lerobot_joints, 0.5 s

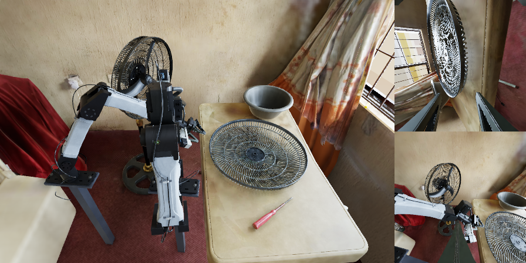R joints 11 17 83 -78 0 1, 46 -221 391, 96 20 -20, 20 -98 -3, 0. L joints -62 126 90 -3 25 108, 220 -319 93, -3 -82 -56, 0 56 -83, 61. Camera -529 -380 749, 77 7 -64, 9 -100 0
{"right_j1.pos": 11.2, "right_j2.pos": 16.9, "right_j3.pos": 83.5, "right_j4.pos": -78.0, "right_j5.pos": -0.1, "right_j6.pos": 1.3, "right_grip.pos": 0, "left_j1.pos": -61.5, "left_j2.pos": 125.9, "left_j3.pos": 90.4, "left_j4.pos": -3.0, "left_j5.pos": 24.8, "left_j6.pos": 107.7, "left_grip.pos": 66}

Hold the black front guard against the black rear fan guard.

{"right_j1.pos": 11.2, "right_j2.pos": 16.7, "right_j3.pos": 83.5, "right_j4.pos": -78.0, "right_j5.pos": 0.1, "right_j6.pos": 1.4, "right_grip.pos": 0, "left_j1.pos": -64.1, "left_j2.pos": 136.5, "left_j3.pos": 91.3, "left_j4.pos": 16.1, "left_j5.pos": 24.8, "left_j6.pos": 102.9, "left_grip.pos": 65}
